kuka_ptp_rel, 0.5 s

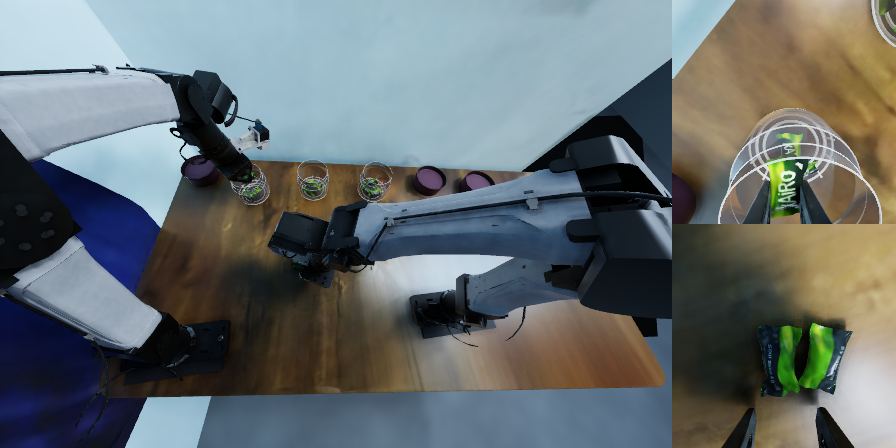R joints 68 101 60 -36 0 2, 130 12 20, 8 20 -98, 91 -42 -1, 43. L joints -16 111 86 -56 6 35, 379 179 73, 12 -14 -98, -79 -62 0, 21. Camera 6 7 520, 42 -11 -90, -12 -99 6

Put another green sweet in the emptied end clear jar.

R: PTP_REL {A1 0.04, A2 0.73, A3 2.62, A4 -5.43, A5 0.15, A6 0.01}
R: GRIP(42.9)
L: PTP_REL {A1 0.11, A2 -0.13, A3 1.08, A4 -2.93, A5 0.12, A6 0.44}
L: GRIP(35.7)
